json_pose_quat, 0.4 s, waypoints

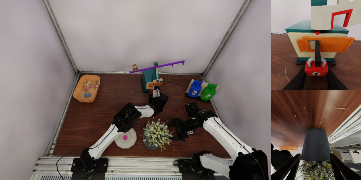R 152 -153 114, -7 64 -77, -100 -8 2, 71. L 502 -90 48, 97 10 -24, 11 -99 1, 44. Camera -147 63 894, 62 -1 -79, 0 -100 2
{"right": {"position": [0.152, -0.153, 0.114], "rotation": [0.226, -0.689, 0.639, 0.257], "gripper": 0.071}, "left": {"position": [0.502, -0.090, 0.048], "rotation": [0.030, -0.786, -0.046, -0.616], "gripper": 0.044}}

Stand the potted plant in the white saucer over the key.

{"right": {"gripper": 0.072}, "left": {"position": [0.502, -0.090, 0.049], "rotation": [0.032, -0.786, -0.044, -0.615], "gripper": 0.059}}
